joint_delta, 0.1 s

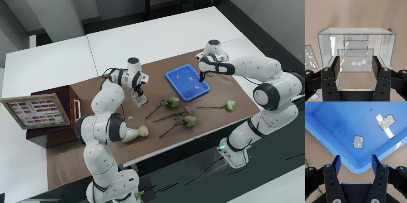R joints 7 -3 -6 -128 0 125 -55, 513 -392 136, -1 0 -100, 84 -54 -1, 58. L joints -7 25 -29 -98 14 119 41, 579 111 96, -1 1 -100, -98 -22 1, 57. Camera -121 250 1150, 48 -18 -86, -35 -94 0

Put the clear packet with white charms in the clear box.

R500500500500500500500499 L493530511473517560488489
